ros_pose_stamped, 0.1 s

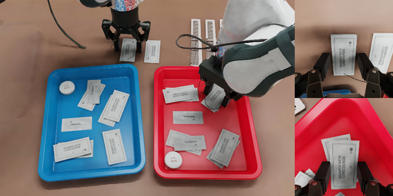R 408 -197 17, -1 0 -100, -65 -76 1, 46. L 593 61 15, 0 0 -100, -8 -100 0, 56. Camera -3 -5 702, 51 1 -86, 0 -100 -1
right_pose: {position: {x: 0.4079, y: -0.1972, z: 0.0167}, orientation: {x: 0.938, y: -0.346, z: -0.002, w: 0.003}}
right_gripper: {position: 0.0457}
left_pose: {position: {x: 0.5935, y: 0.0606, z: 0.0146}, orientation: {x: -0.999, y: 0.039, z: 0.001, w: 0.001}}
left_gripper: {position: 0.0560}

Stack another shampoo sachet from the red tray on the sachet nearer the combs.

right_gripper: {position: 0.0369}
left_pose: {position: {x: 0.5920, y: 0.0614, z: 0.0158}, orientation: {x: -0.999, y: 0.036, z: 0.002, w: 0.002}}
left_gripper: {position: 0.0558}
